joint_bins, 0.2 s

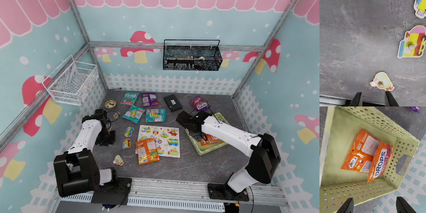R joints 45 94 76 -73 38 -1, 273 -176 164, 42 -45 -79, 59 -52 62, 55. L joints 15 74 52 -68 0 0, 190 355 101, 0 -1 -100, 26 -97 0, 28. Camera -117 55 833, 64 3 -77, 6 -100 1

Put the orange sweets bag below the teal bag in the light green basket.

137 117 114 144 121 112 160 128 128 128 128 128 128 76
